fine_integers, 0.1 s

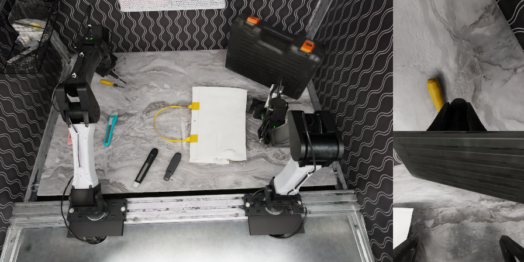R 393 -329 65, 90 -10 -43, -18 -97 -16, 95. L 588 342 71, 38 24 -89, 81 -55 19, 21. Camera -163 -41 885, 47 -1 -88, -3 -100 -1
39339,-32925,6541,-26029,3758,-16555,9488,58759,34169,7123,-26438,-14760,-7198,2141

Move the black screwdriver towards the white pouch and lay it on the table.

39352,-32927,6563,-26028,3753,-16568,9500,58827,34173,6774,-26445,-14748,-7107,808
